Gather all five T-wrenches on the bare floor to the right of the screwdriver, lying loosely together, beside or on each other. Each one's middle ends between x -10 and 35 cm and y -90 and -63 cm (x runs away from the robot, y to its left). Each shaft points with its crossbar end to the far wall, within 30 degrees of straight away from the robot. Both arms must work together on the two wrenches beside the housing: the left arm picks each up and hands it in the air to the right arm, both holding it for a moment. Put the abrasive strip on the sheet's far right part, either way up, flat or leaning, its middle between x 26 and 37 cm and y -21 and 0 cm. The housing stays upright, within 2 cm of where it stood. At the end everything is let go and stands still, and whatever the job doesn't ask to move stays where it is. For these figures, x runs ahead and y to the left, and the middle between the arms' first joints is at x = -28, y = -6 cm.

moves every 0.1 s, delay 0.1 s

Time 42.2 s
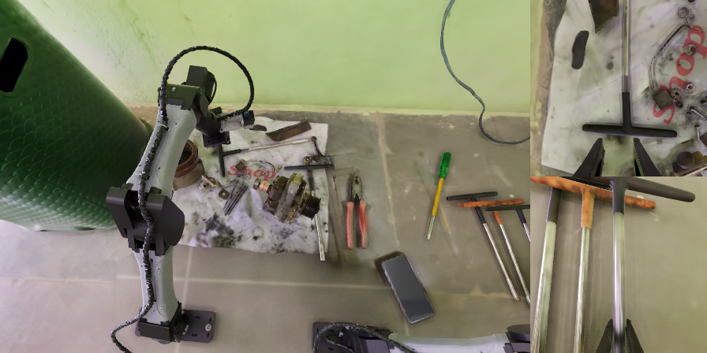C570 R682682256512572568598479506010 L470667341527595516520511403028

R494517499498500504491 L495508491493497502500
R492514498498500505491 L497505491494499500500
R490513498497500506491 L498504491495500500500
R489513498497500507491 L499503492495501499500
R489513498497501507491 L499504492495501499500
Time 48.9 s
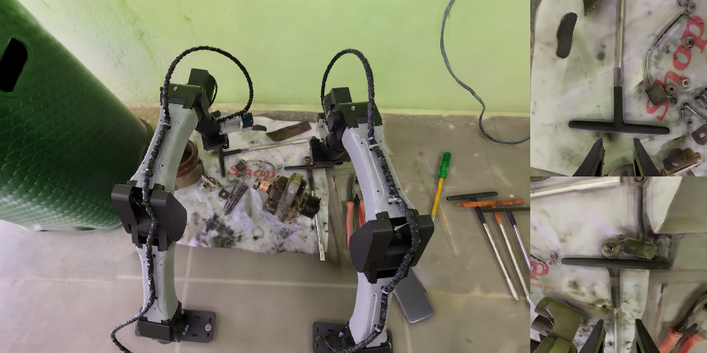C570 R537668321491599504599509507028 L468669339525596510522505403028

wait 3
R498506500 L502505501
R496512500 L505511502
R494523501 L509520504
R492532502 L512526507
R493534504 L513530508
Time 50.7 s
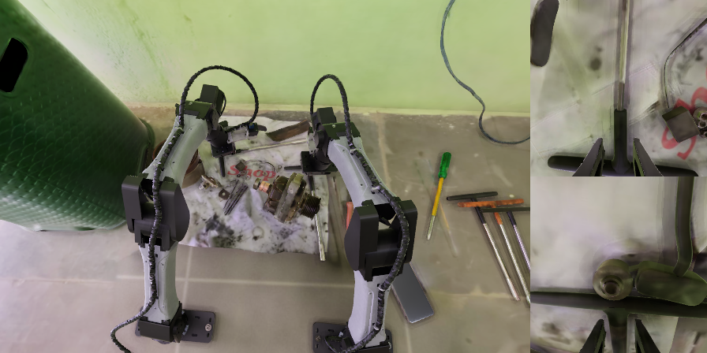C570 R534687322491599504599509507028 L471683341526596512523506403028

R500506499 L505517500
R500506498 L505516500
R500506498 L505516500
R500505498 L505514499
R500502499 L503507500
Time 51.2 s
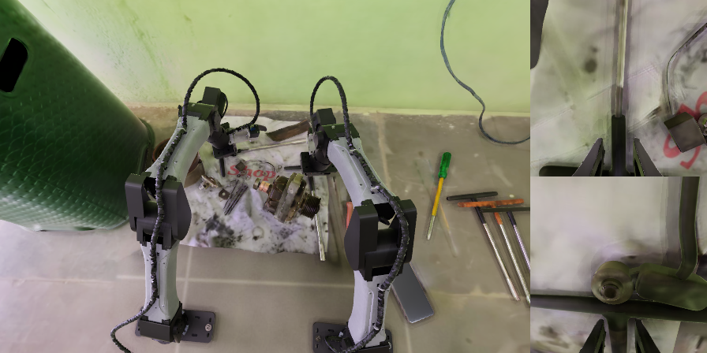C570 R534688322491599504599509507028 L473687340525596510522504403028

R500502499
R500502499
R501502499
R501502499
R500502499
R501502499
R501502498
R501502498
R501502498
R501502498499501500472 L500500501501500500472
R501502498499501500472 L500500501501500500472
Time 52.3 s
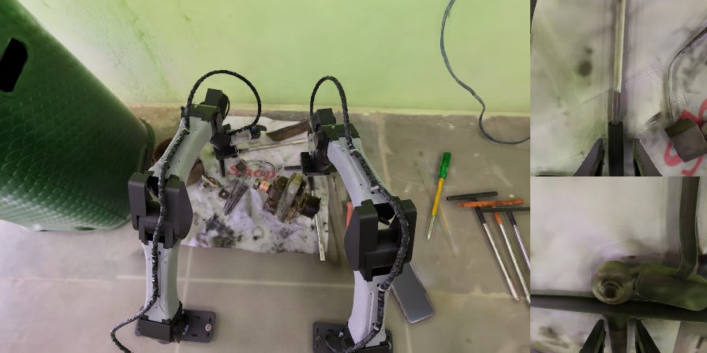C570 R534688322491599505599509507022 L473688341525596510523505403020

R502502499499501500486 L500500499499500500488
R501501499499501500486 L500500499500500500487
R501501499499501500486 L500500499500500500487
R503494498 L500493498
R506487498 L501486496502500500490
R511474496 L503474494505500501490
R518461495 L504461492507500501490
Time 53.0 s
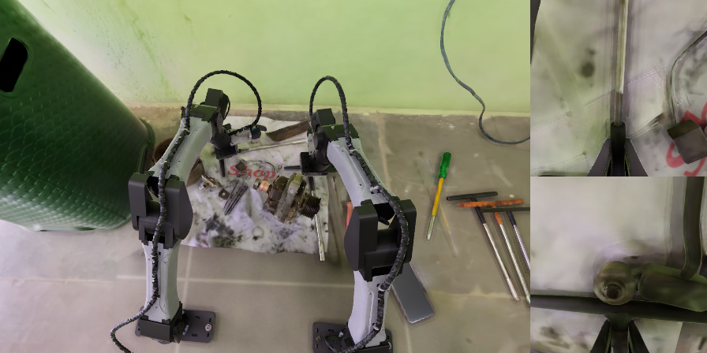C570 R533688322491599504599509507016 L473687341524596512523506403013

R525451495 L505450492509500501490
R532443496 L505440494512500501490
R528443498 L504437498513500500490
R521445498503497500490 L502438502514499499490
R512453496503496501490 L501448504512499498490
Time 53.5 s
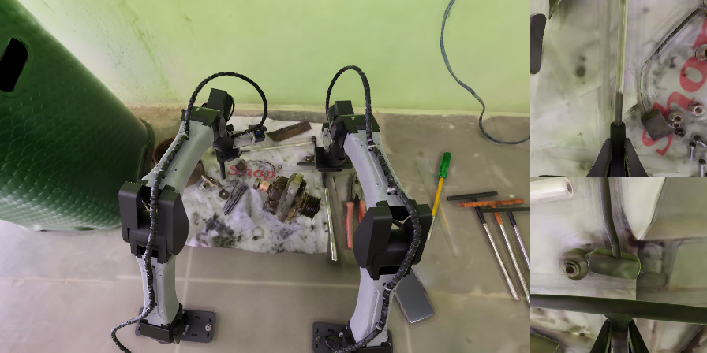C570 R545679322492600502600508502016 L475677337521596518521514403013

R507457495503496501490 L500459502510499498490
R503463496503497501490 L500468503508499498490
R500465498504497501490 L500471503507500498490
R500466500505497501490 L501470505507500498490
R500468500505498501490 L501470506507500497490
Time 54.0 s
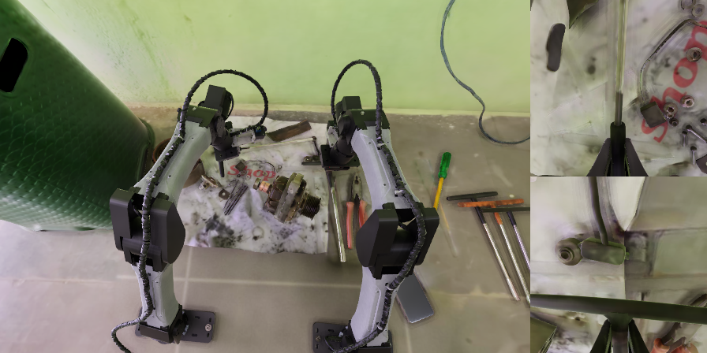C570 R546677321492600500600508504016 L474674336519596520521516404013

R500468501505498501490 L502470505507500497490
R500468501505498501490 L502470505507500497490
R500470501505498501490 L502471505507500497490
R500477500504499501490 L502477505505500498490
R500484499503500501490 L501488504503500498490
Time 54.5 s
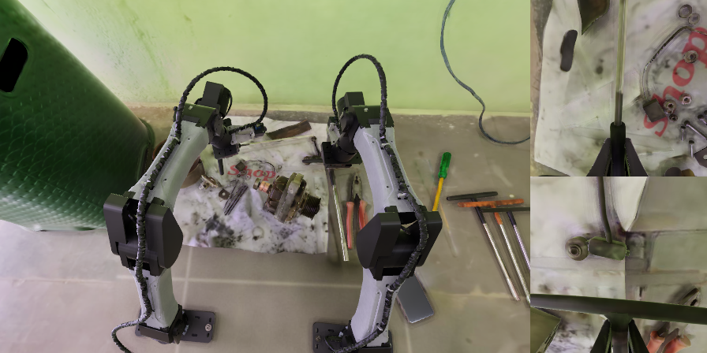C570 R546671321492600502600508506016 L475669336520595525522520405013

R499494500 L501497503
L500503500
R498504501 L500503499
R499504501 L501503499
R499504501 L501503499
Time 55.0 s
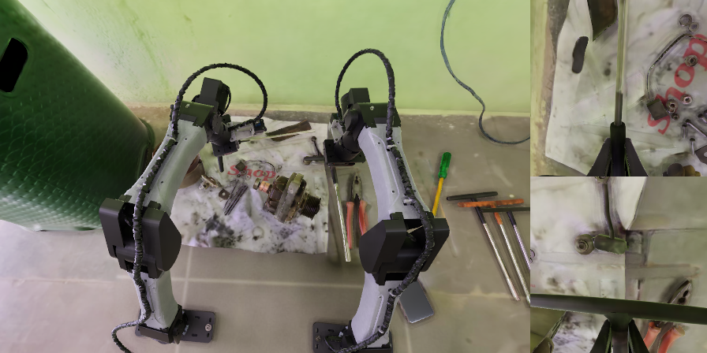C570 R546668321492600505599508507016 L475666337521594527522523405013

R499504501 L500503499
R500504501 L500503500
R500504501 L500503500
R500504501 L500503500
R500504500 L500503500
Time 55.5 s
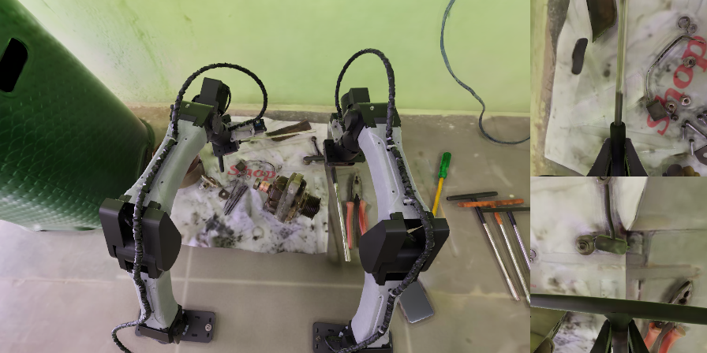C570 R546668321491600505599508507016 L475666337522594527522522405013

R500504500 L500503500
R500504499 L500503500
R500503499 L500503500
R500503499 L500502500
L500502500
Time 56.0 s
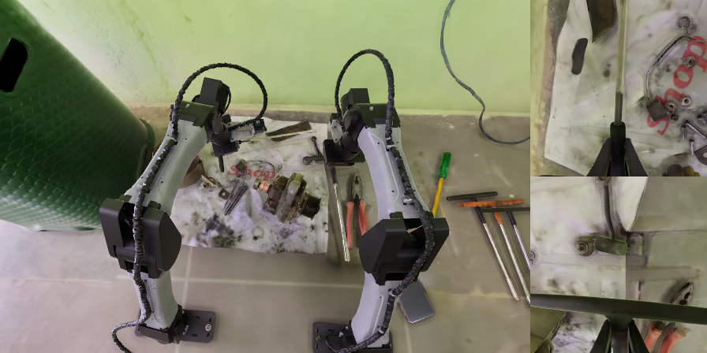C570 R546668321491600505599508507016 L475666337522594527522522405013

L500502500
L499502500
R509501496 L501495498502502499490
R518501492 L503488496504505497490
R537499484500500498490 L508471492510511494490
R553491479503499497490 L511453489515516491490
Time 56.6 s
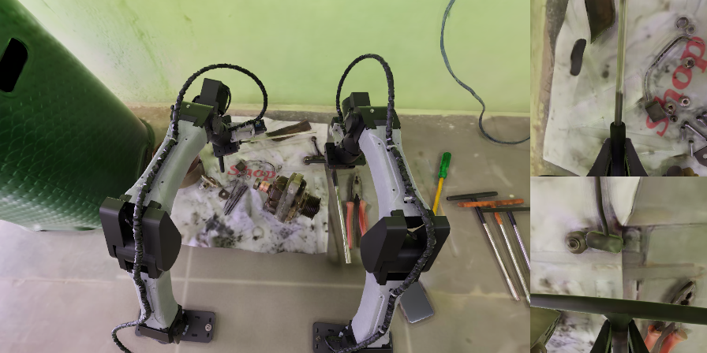C570 R550673318491600500599509504016 L476667336524594526520521404013

R566482475506498496490 L517434488522522487490
R573479475508496495490 L523424491527525484490
R575481474508495494490 L527429492529527482490
R575487473506494493490 L530439491528527482490
R573491472505493493490 L533449491527528483490
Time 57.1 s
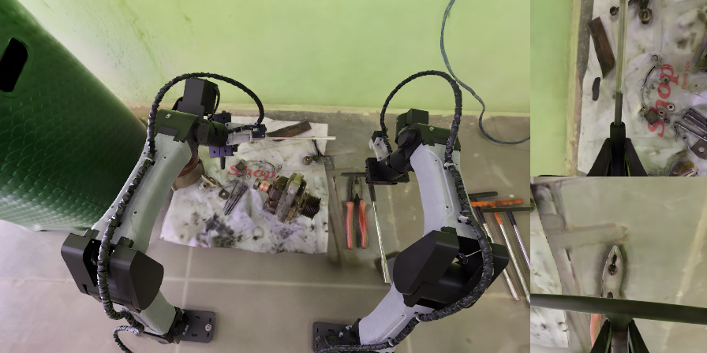C570 R576670307493600504600507501016 L482647331545582537502540408013

R573491471504492493490 L535451492528528483490
R573490470504492493490 L539451492529528482490
R574488470504492492490 L542449491531529481490
R574488469503492492490 L545448489532529480490
R574488469503492492490 L548448487532530480490
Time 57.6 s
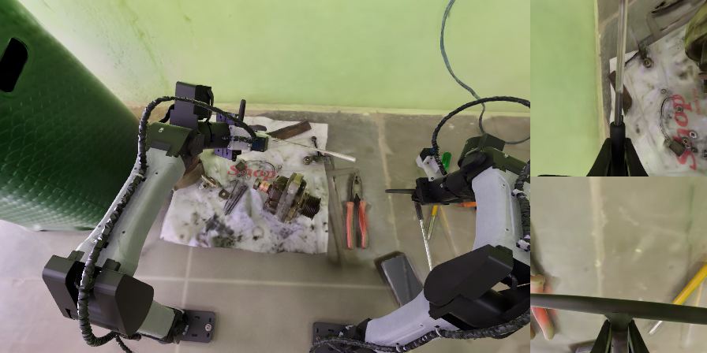C570 R606670294496600507600504501016 L493637328569562538487562423013

R575487472503492492490 L550449485532530480490
R575492472501493493490 L549450485533530479490
R570502472499493495490 L548453484533530479490
R565510472497493497490 L548458484532530480490
R553519480497493498490 L546464485530529481490
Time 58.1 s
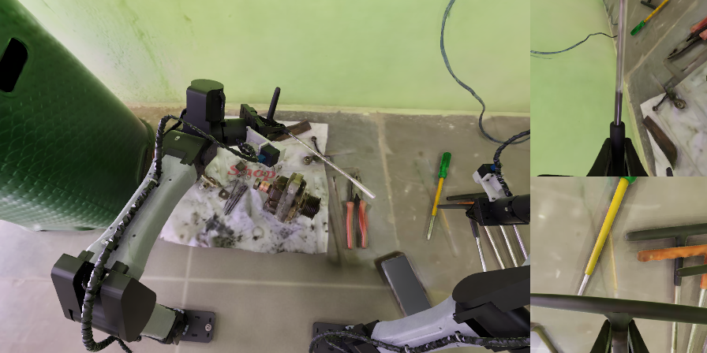C570 R637667282505599513600495501016 L510624324590534527482585451013

R544525489497493498490 L544471487528527482490
R528530498497493499490 L538472489526524483490
R518533506498494499490 L533468490526521484490
R513530508499495498490 L526466490524518486490
R513527509500497497490 L522468490521515487490
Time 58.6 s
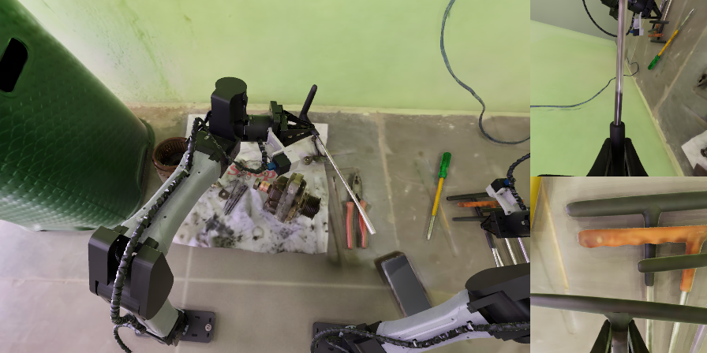C570 R652678278503599511600496505016 L527618320599512503489597480013

R510523507500497497490 L516475492517512490490
R507522505499498498490 L512482494513509492490
R504518503 L508488497509505495490
R503513502 L505491499507502496490
R502509501 L504492500505501497490
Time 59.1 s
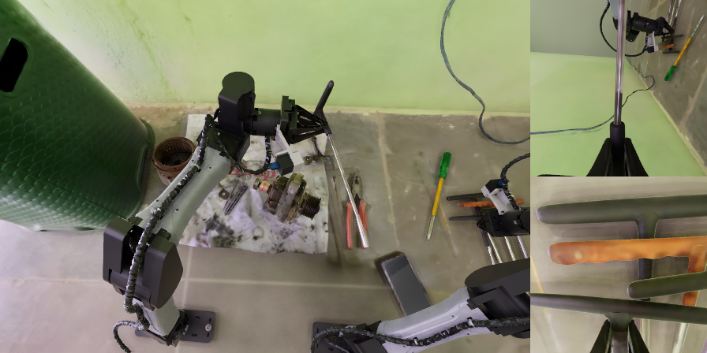C570 R654683280506599512600494505016 L530613318600504493495600492013

R501509501 L503493501504500498490
R501508501 L504494501504500498490
R501508501 L504494501503500498490
R501507501 L503495501503500499490
R500506500 L502497501
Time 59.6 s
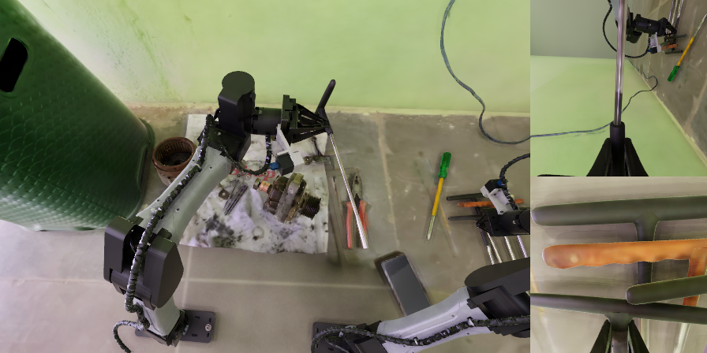C570 R654684280506599512600494506016 L531612318600503492496600495013

R501503500 L501498501
hold
L500502501
hold
L500502501
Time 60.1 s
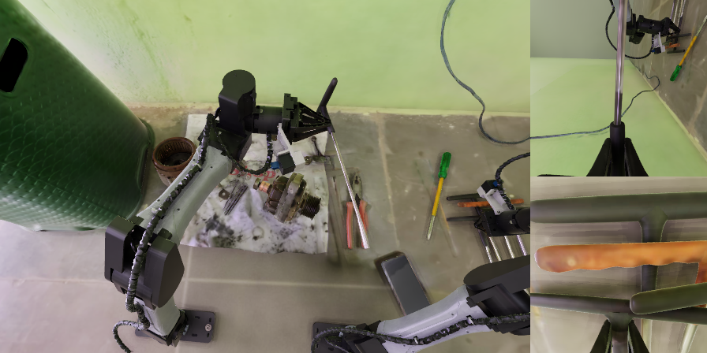C570 R654685280506599510600494507016 L531611318600503492497600496013

hold
hold
hold
hold
hold
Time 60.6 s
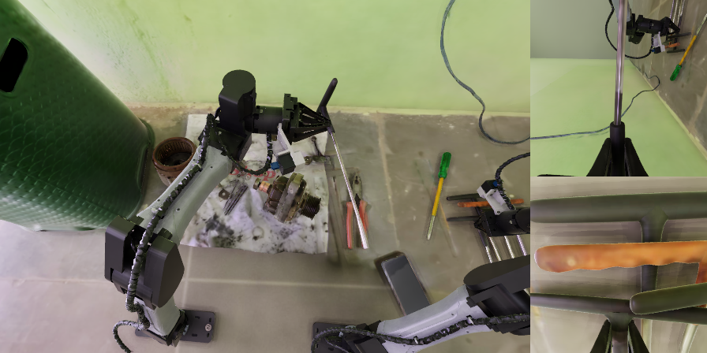C570 R654685280506599510600494507016 L531611318600503492497600497013

hold
hold
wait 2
R500499500501500500514
R500499500501500500514
R499499500501500500512
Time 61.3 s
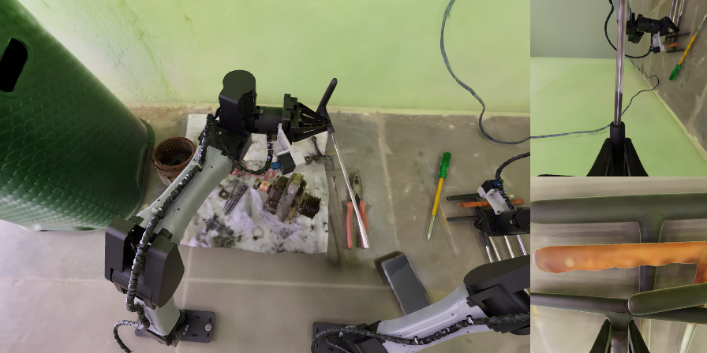C570 R654685280506599510599493507022 L531611318600503492497600496013

hold
R498499500
R497500499
R496490499
R496481498
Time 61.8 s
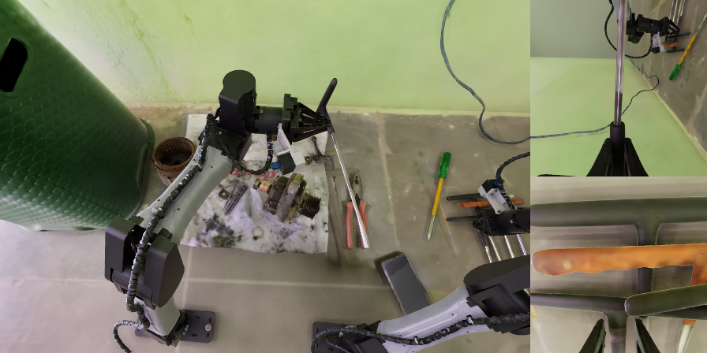C570 R655685280507599511599493507028 L531611318600503492497600496013

R490461500501501502514
R486442503503501502514
R470438519509504506508
R452442531514507510500
R436449542518509515500
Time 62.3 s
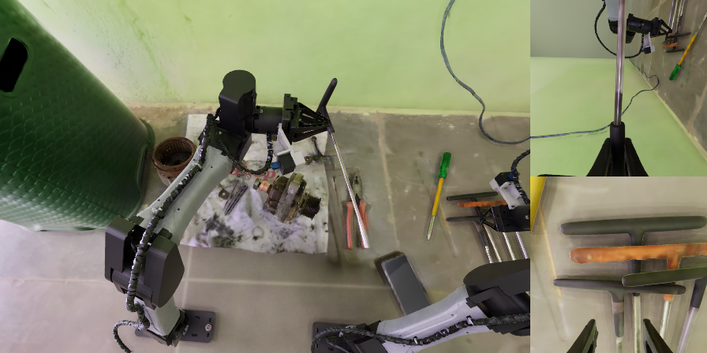C570 R650670284504598518600495505042 L531611318600503492497600496013

R430455547520511518500
R429459544520511521500
R431461541520512523500
R432458538519511524500
R432455536519511525500
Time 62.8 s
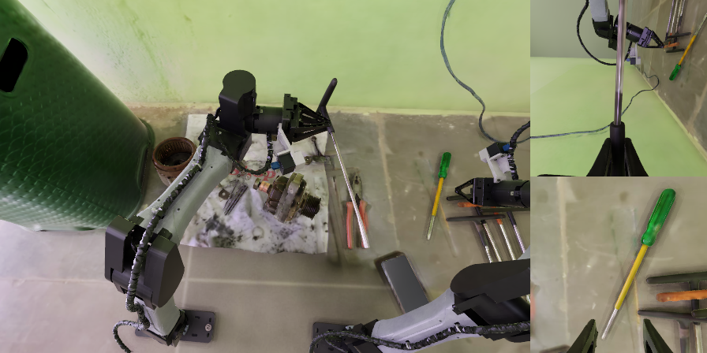C570 R626657299487592537599515498042 L531611318600503492497600496013

R430452532518509526500
R427451528517508528500
R426450522515506529500
R426450518513504530500
R426449511511502532500
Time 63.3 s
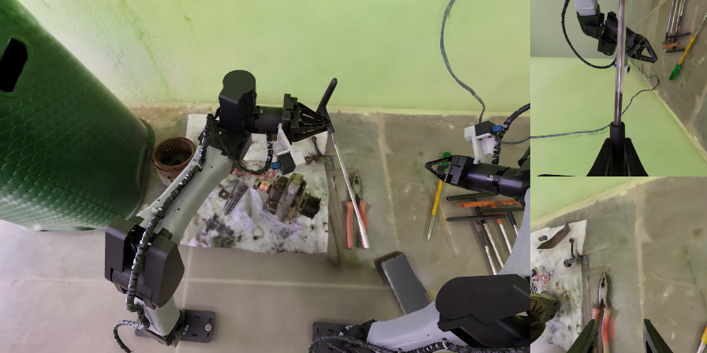C570 R596641310461574555587549496042 L531611318600503492497600496013

R426449506509500533500
R425449498507498534500
R425448493505496534500
R428449487503494534500
R431449482502492534500
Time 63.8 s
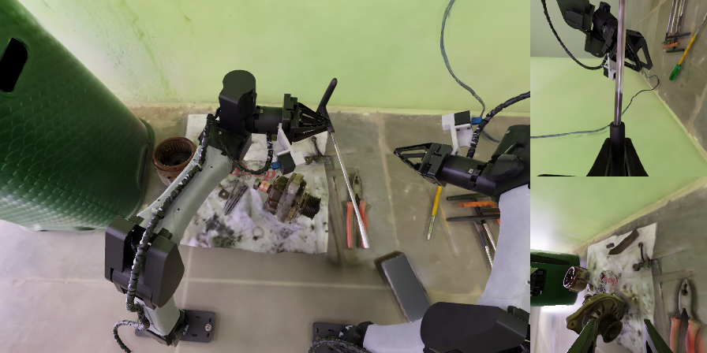C570 R570626310438553558566575502042 L531611318600503492497600496013

R437454480500492531500
R442459479499491529500
R448467487499492523500
R452475494499494519500
R457484505500496513500
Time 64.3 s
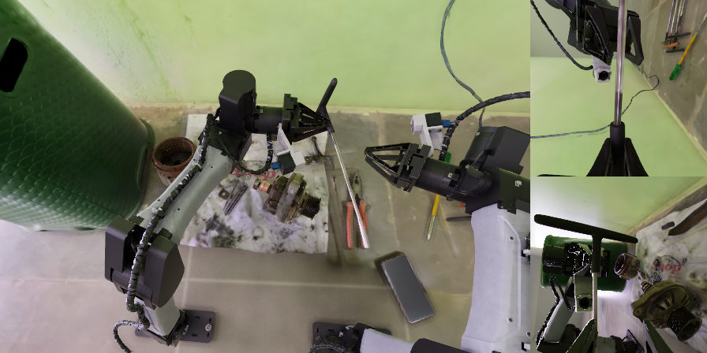C570 R544613302417528548534594505042 L531611318600503492497600496013

R461489512501498509500
R469491518503500505500
R474493520504501502500
R483494518504503500500
R489494515505504499500
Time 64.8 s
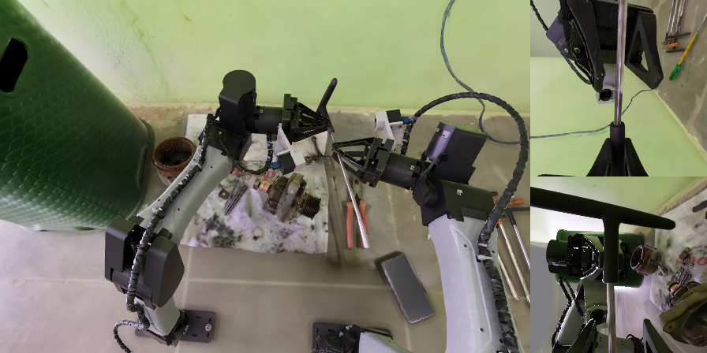C570 R530613306413522543526596504042 L531611318600503492497600496013

R496496511504504499500
R500497507503504499500
R501496505503503499500
R501497504503502499500
R501497503503502498500
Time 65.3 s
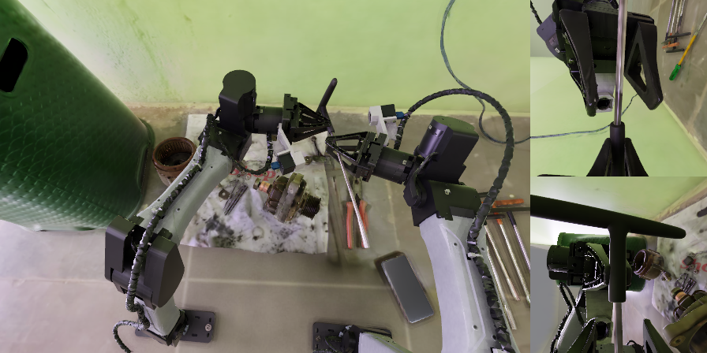C570 R529612308413521545526597504042 L531611318600503492497600496013

R500498502503502498500
R500498502502502499500
R500498501
R500497500
R500497499
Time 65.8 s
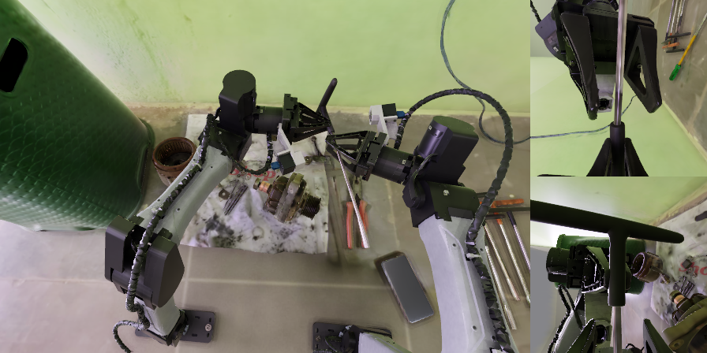C570 R529612309414521547527596506042 L531611318600503492497600496013

hold
hold
hold
hold
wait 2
R500502500500499500487
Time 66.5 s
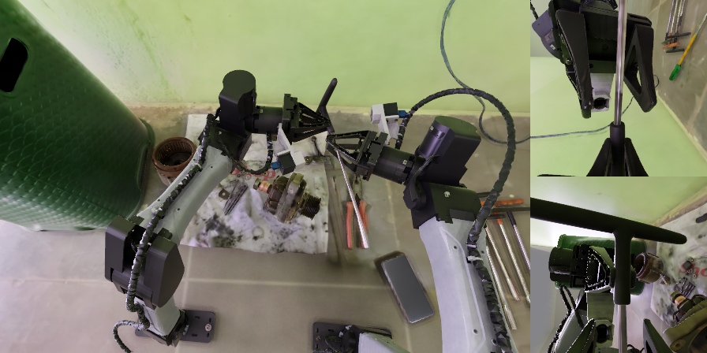C570 R529611309414521547527596506042 L531611318600503492497600496013

R501504500500499500486
R501504500500499500464
R500504500500499500471
R500503500500499500490
hold
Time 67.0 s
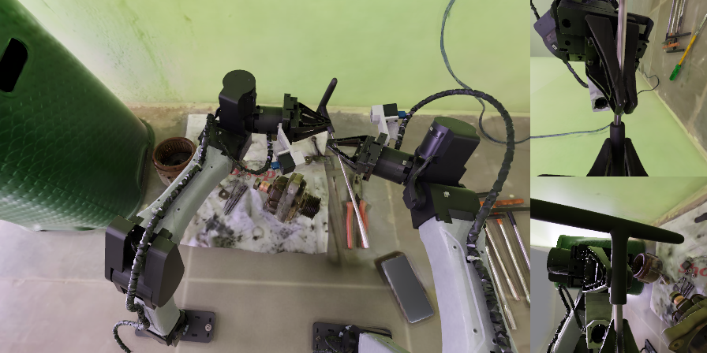C570 R529612309415521548527596506005 L531611318600503492497600496013

R500502500
hold
hold
hold
hold
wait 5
